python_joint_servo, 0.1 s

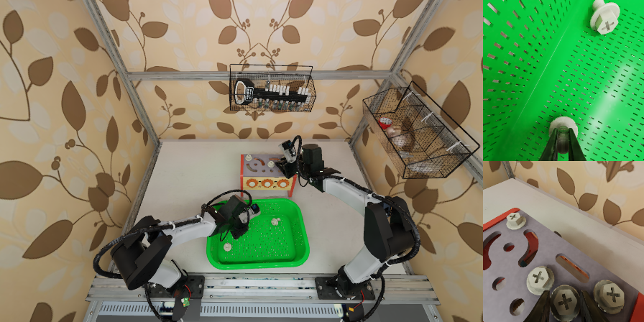R joints 19 97 66 -2 -17 -11, 451 -101 176, 66 54 -51, 63 -77 0, 31. L joints -45 84 40 -16 7 13, 219 58 38, 25 -43 -87, -87 -50 0, 11. Camera -112 57 875, 63 2 -77, 1 -100 -1
right.servo_j([0.324, 1.695, 1.160, -0.028, -0.303, -0.195])
right.gripper.move(0.031)
left.servo_j([-0.787, 1.473, 0.696, -0.277, 0.130, 0.230])
left.gripper.move(0.011)

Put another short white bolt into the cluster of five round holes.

right.servo_j([0.324, 1.695, 1.160, -0.028, -0.305, -0.195])
right.gripper.move(0.043)
left.servo_j([-0.778, 1.432, 0.720, -0.340, 0.136, 0.239])
left.gripper.move(0.000)
